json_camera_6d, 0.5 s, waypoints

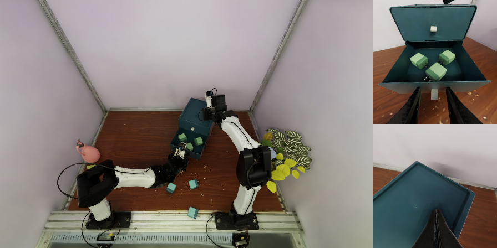R 124 -78 911, -18 -21 96, 97 -17 15, 0. L -16 160 858, 34 -42 84, 93 31 -22, 46. Camera 898, 1 -63 -77
{"right": {"position": [0.124, -0.078, 0.911], "rotation": [-0.135, -0.964, -0.231, 0.974, -0.171, 0.147], "gripper": 0.000}, "left": {"position": [-0.016, 0.160, 0.858], "rotation": [0.167, -0.856, -0.489, 0.925, 0.307, -0.222], "gripper": 0.046}}

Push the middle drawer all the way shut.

{"right": {"position": [0.123, -0.066, 0.928], "rotation": [-0.130, -0.959, -0.253, 0.973, -0.173, 0.153], "gripper": 0.000}, "left": {"position": [0.022, 0.098, 0.916], "rotation": [0.157, -0.855, -0.494, 0.925, 0.302, -0.229], "gripper": 0.046}}
